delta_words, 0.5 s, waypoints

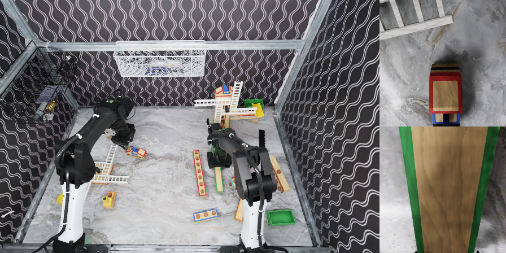R 118 893 459, 1 100 -1, 100 0 4, 45. L -297 825 548, 1 100 0, 27 0 96, 45. Camera 914, -1 79 62, 100 1 0

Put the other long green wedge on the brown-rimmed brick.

R up 6 tipaway 0 close 45 L right 3 up 8 tipaway 1 cw 1 open 1
